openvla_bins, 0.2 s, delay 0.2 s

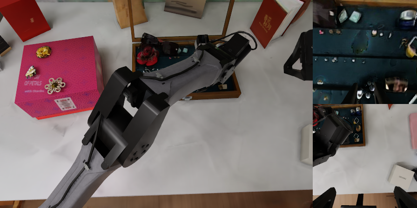R 272 -64 327, 0 6 100, 100 0 0, 92. L 139 -99 660, -5 -13 99, 100 -9 4, 26. Camera 559, 0 -49 -87

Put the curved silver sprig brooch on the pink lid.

128 128 128 128 128 128 255 131 114 111 132 132 126 65
